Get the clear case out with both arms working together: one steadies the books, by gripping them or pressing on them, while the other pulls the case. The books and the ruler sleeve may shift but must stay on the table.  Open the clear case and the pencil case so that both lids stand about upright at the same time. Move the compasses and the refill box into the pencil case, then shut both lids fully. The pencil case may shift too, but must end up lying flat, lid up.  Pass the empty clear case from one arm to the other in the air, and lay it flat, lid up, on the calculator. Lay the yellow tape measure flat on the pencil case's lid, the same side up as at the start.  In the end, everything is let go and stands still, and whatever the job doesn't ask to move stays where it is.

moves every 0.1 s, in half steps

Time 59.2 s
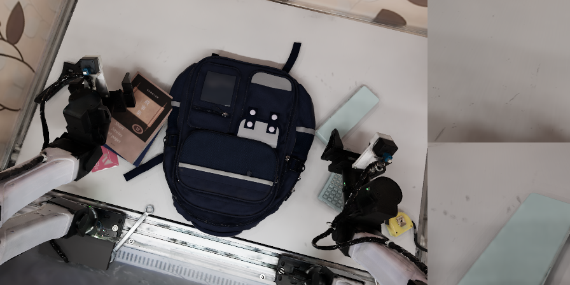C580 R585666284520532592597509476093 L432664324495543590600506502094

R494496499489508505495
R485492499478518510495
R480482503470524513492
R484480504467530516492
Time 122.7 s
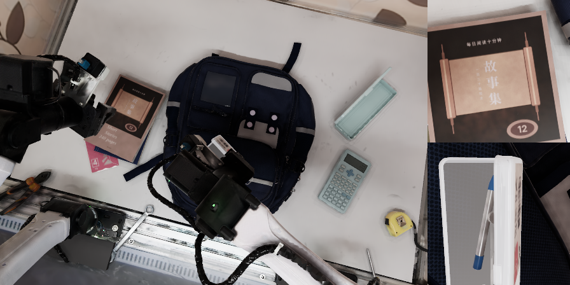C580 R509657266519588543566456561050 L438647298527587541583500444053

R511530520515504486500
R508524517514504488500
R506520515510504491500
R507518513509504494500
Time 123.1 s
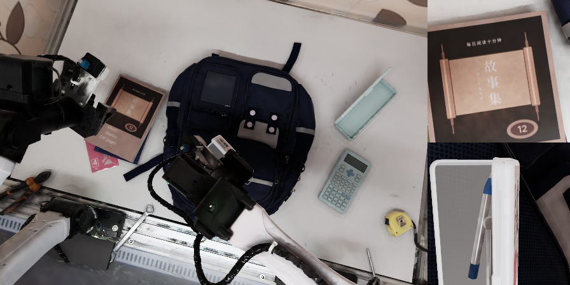C580 R509659267521586546564452560050 L438647298527587541583500444053

R507516513507504494500
R507516511506504492500
R507516511507504494500
R506514509505502495500
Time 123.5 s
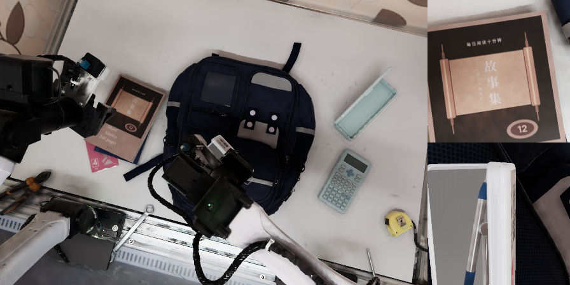C580 R510660268523585547564450558050 L438647298527587541583500444053

R503510505
R501502504
hold
hold
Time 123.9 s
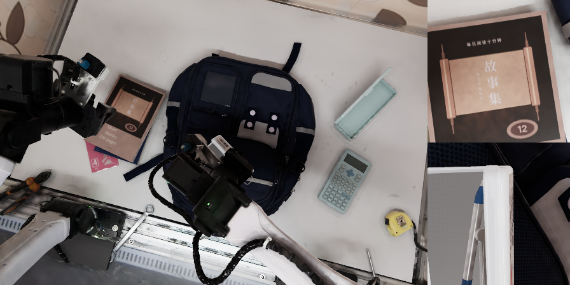C580 R510661269524584549564449557050 L438647298527587541583500444053

hold
hold
R502500500498500500495
R500500500498500500495
R500500500498500500495
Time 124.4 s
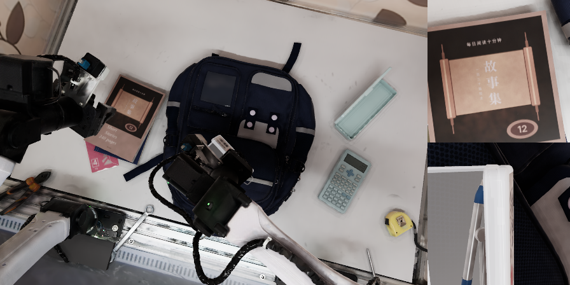C580 R510661269524584549564449557045 L438647298527587541583500444053

R500500500498500500495
R500500500498500500495
R500500498498500500495
R500500498498500500495
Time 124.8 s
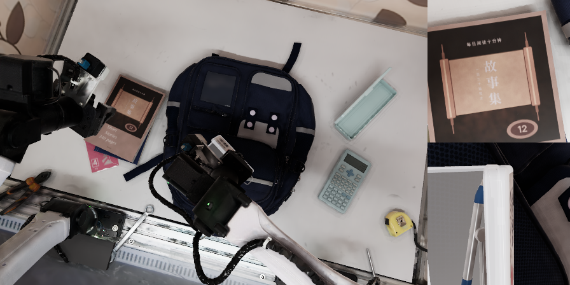C580 R510661269524584549564449557038 L438647298527587541583500444053

R500500498498500500495
R500500498498500500495
R498500499498500500495
R498500499500500500495
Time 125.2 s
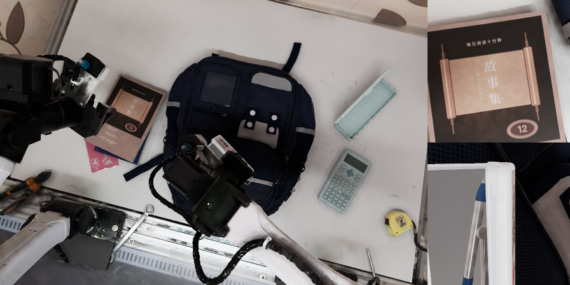C580 R510661268524584548564449558031 L438647298527587541583500444053

R498498500500500500495
R498496500500500500495
R499496502500500500495
R497496503500500502495
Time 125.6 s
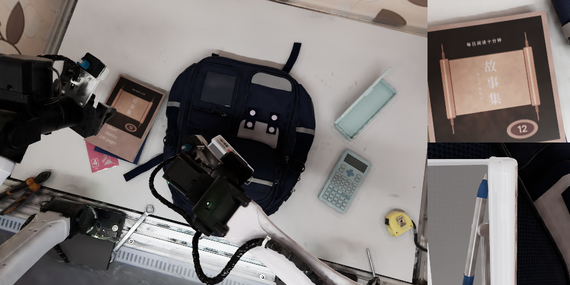C580 R510661268525584548563449558024 L438647298527587541583500444053

R497496503502500501495
R497496503502500501495
R497496503502500501495
R499498502502500501495
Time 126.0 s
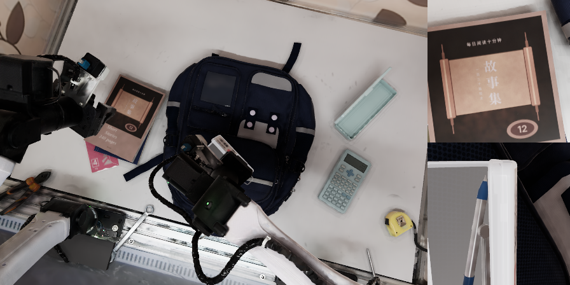C580 R510661268525584548563449558016 L438647298527587541583500444053

R499498502502500501495
R499498502502500501495
R499498502502500501495
R500498502500500502495
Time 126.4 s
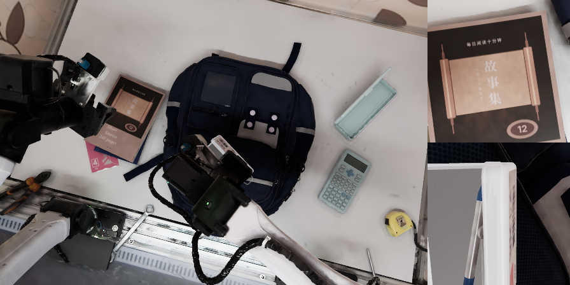C580 R510661268524584548564449558009 L438647298527587541583500444053

hold
hold
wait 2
R503496505492498510500
R506492509484496518500
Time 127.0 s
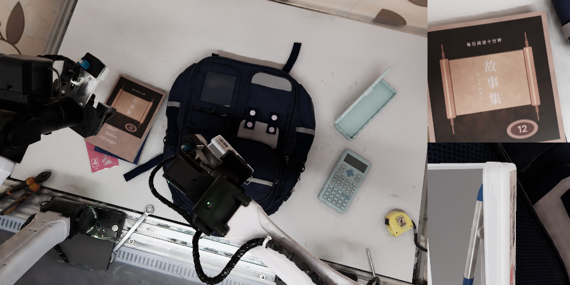C580 R510661269523585547564450558008 L438647298527587541583500444053

R507492511482496521500
R505494505476496527500
R498496499470494530500
R495496497465492535500
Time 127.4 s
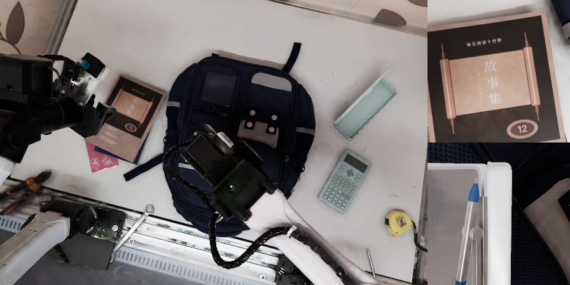C580 R513660272513592538571465561007 L438647298527587541583500444053

R497496495464492538500
R496496491462492538500
R494494485462490538500
R491494482470490528500
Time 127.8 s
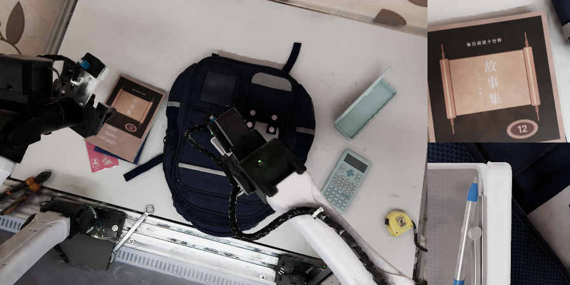C580 R515660273496597524576487564007 L438647298527587541583500444053

R487496482480490519500
R486498483488490511500
R486498485491492506500
R488498486493494506500
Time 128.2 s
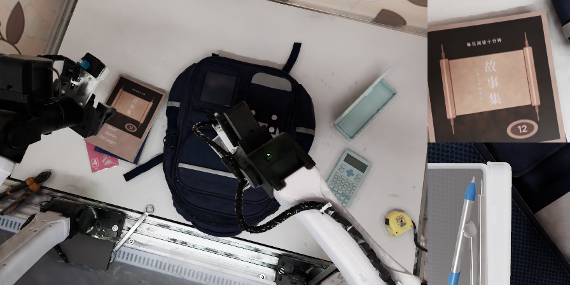C580 R515660273492598520575493566007 L438647298527587541583500444053

R490498486493496506500
R493498487495496503500
R495498489494498501500
R498500492
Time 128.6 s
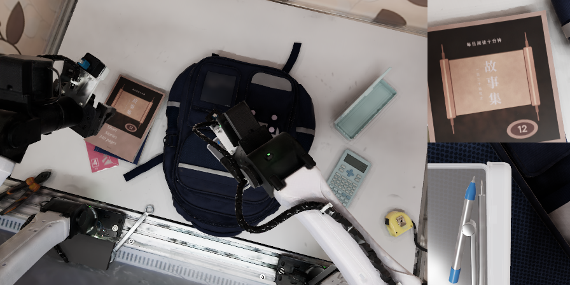C580 R513660272489598517574497567007 L438647298527587541583500444053

R499500496
hold
R501500506
R501500506
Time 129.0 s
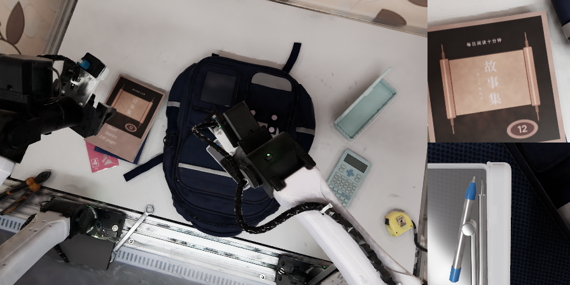C580 R513659271489598516574498568007 L438647298527587541583500444053

R501502506
R503502505
R503502505
R503502503
R501502504
R501502504
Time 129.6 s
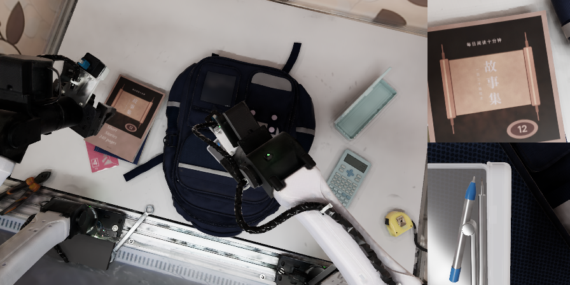C580 R513659271489598516574497567007 L438647298527587541583500444053

hold
hold
hold
hold
R498500500500500502520
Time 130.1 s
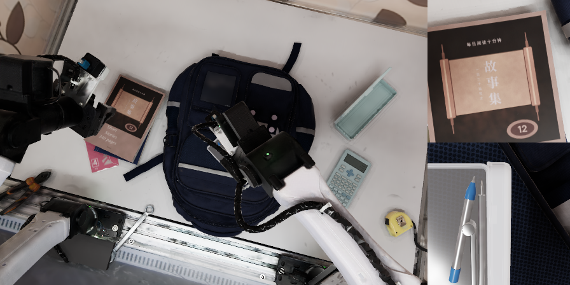C580 R514660271490598516574497567010 L438647298527587541583500444053

R498500500500500502520
R498500500500500502512
hold
hold
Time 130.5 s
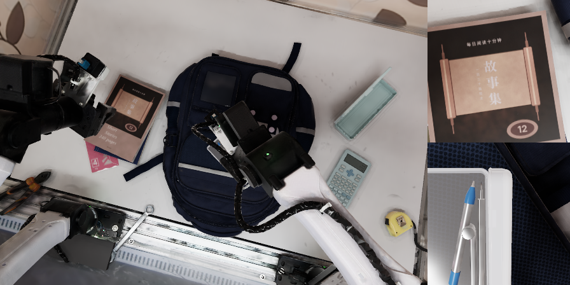C580 R513659272489598517574496567026 L438647298527587541583500444053

hold
R501474498
R501446498
R488448493500500490500
R475466483497502480500
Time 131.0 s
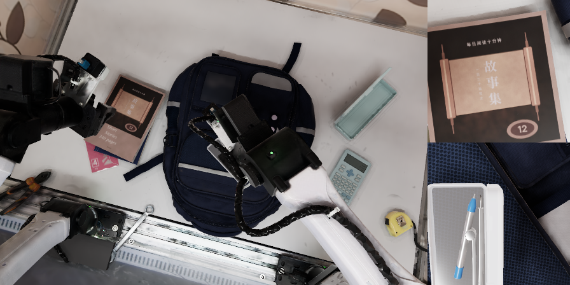C580 R511652273489597520574495568026 L438647298527587541583500444053

R470498470492504467500
R471516466488506460500
R497530478492508467500
R518534487495510479500
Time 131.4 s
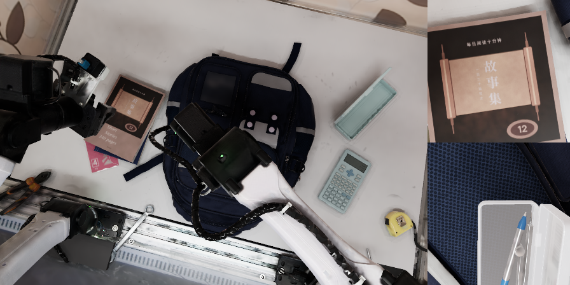C580 R502654270500599517571488569026 L438647298527587541583500444053

R531536492497508486500
R530532495497508488500
R524532498498506492500
R519528502501504494500
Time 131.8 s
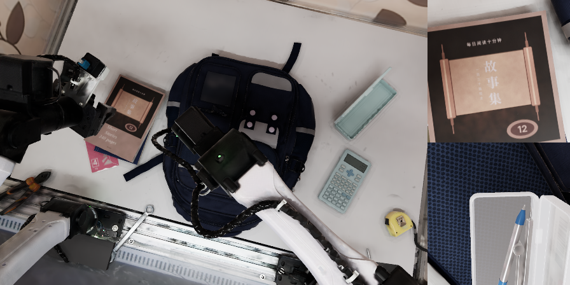C580 R504657270503599516572486568026 L438647298527587541583500444053

R518530500499504494500
R518528500499502494500
R516528500
R518530500
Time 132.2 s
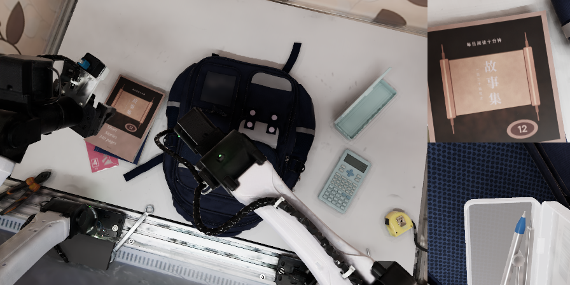C580 R505660270503599516573486567026 L438647298527587541583500444053

R518528498499502494500
R516522498499502494500
R516516496499502494500
R516514496499502494500
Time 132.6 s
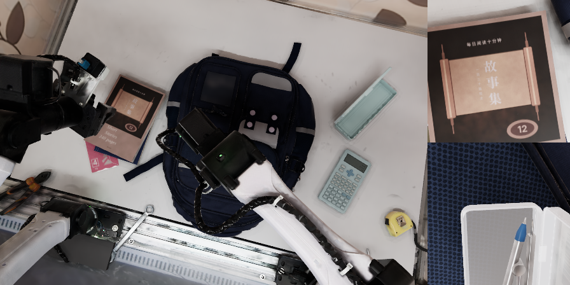C580 R505662270503599517573486567026 L438647298527587541583500444053

R517514496499502494500
R517514494496502493500
R515508494497500495500
R510504498
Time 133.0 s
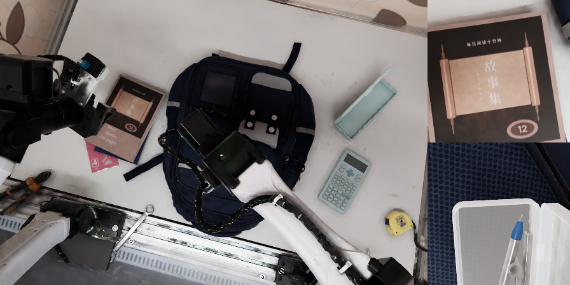C580 R506663270505599516573485567026 L438647298527587541583500444053

R507504496
R505502497
R503500495
R501500496
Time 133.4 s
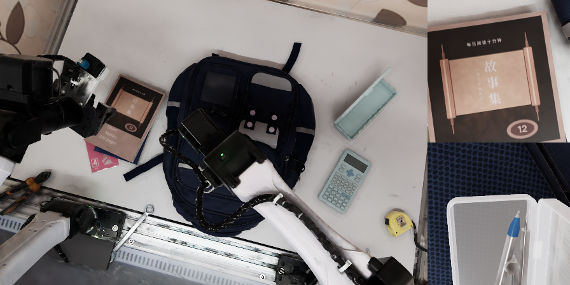C580 R507663270505599516573485567026 L438647298527587541583500444053

hold
hold
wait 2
R502506501
R505512505
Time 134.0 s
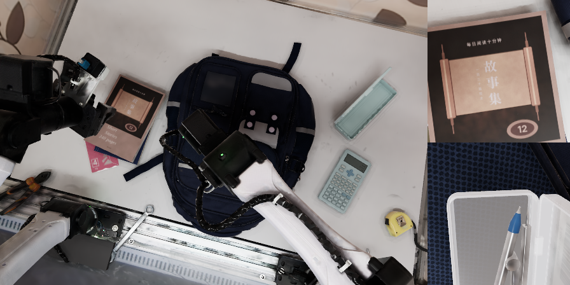C580 R507664270506599515573485567026 L438647298527587541583500444053

R505514503
R504514507
R500516508
R498514509
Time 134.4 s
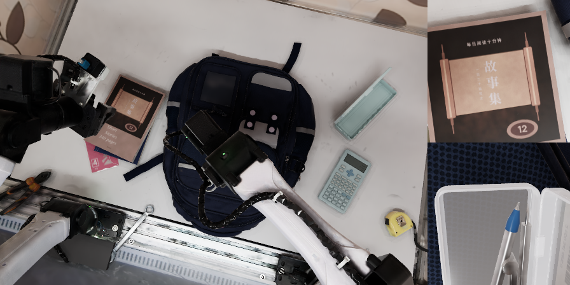C580 R509666269507599514572485567026 L438647298527587541583500444053

R498516509
R496516509
R496514509
R496510509
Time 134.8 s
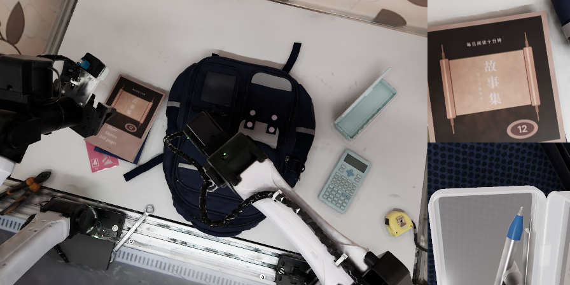C580 R509668269507599514572485568026 L438647298527587541583500444053

R494506510
R494506510
R494506510
R496506507
R495506505
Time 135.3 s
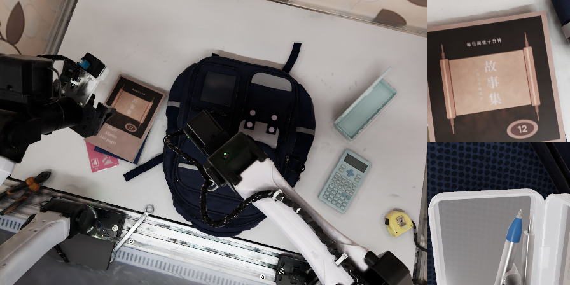C580 R509668270506599515573485567026 L438647298527587541583500444053

R497506503
R499506502
R498504500
R498504500
R498504500
R498504500
R498504500
R498504500
R500504500
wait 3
R500504500500500498495
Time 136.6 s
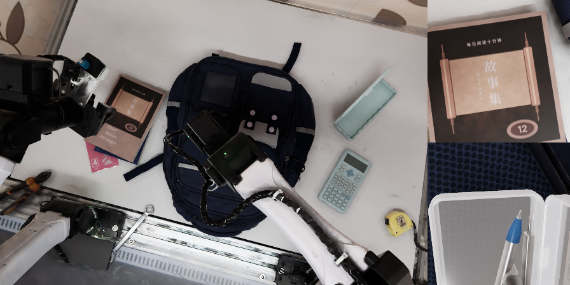C580 R508668271506599516573485567025 L438647298527587541583500444053

R500506500500500498495
R500506500500500500495
R498506499498500500495
R497506497498500500495
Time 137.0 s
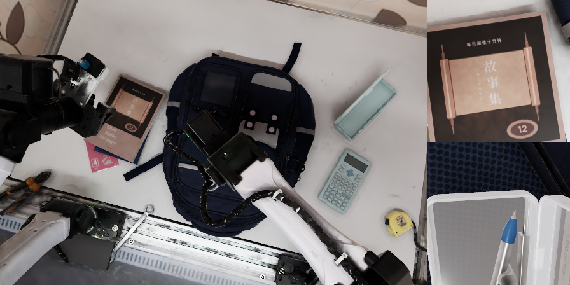C580 R509668271506598517573484567021 L438647298527587541583500444053

R497506497498500500495
R497506497498500500495
R499506496498500500495
R497506497498500500508
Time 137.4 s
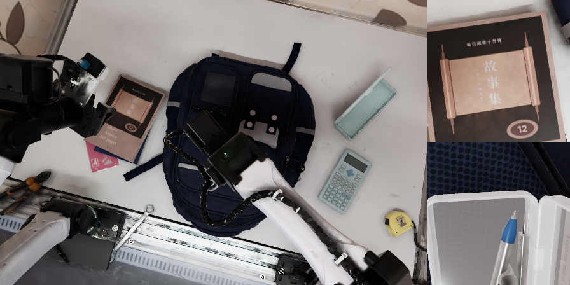C580 R509668271506598517573484567020 L438647298527587541583500444053

R497506497
R499506496
R497506497
R499506496
R499506496
R497506497
R499506496
R499506496
R497490497
R497472497
R494444493
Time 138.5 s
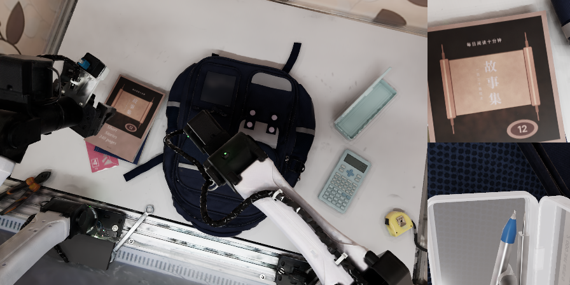C580 R508668271507598517573484567021 L438647298527587541583500444053

R491416490
R493388487
R499372486
R515386486498514499500
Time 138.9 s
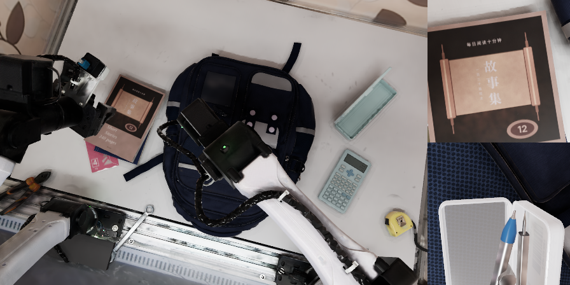C580 R506656274504598519573484566021 L438647298527587541583500444053

R530402487495526497500
R560436493493538498500
R582460500494544499500
R587472501494540501500
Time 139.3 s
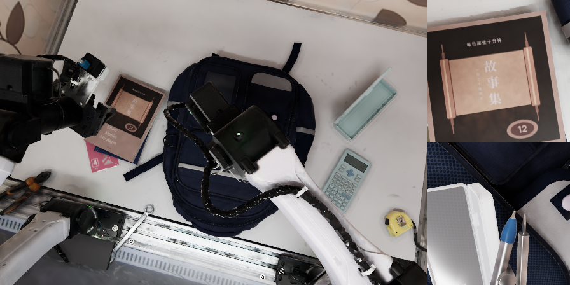C580 R512650277507598516583485554021 L438647298527587541583500444053

R587474501499538504500
R582470500502536508500
R575462502507534511500
R573456511512534514500
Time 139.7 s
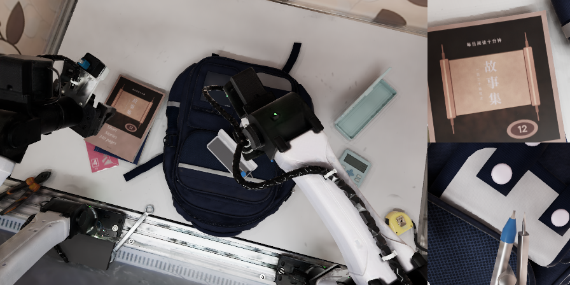C580 R526653280509599511592487538021 L438647298527587541583500444053

R576456514512536514500
R569460512512534514500
R571462513511534512500
R571462513511536512500
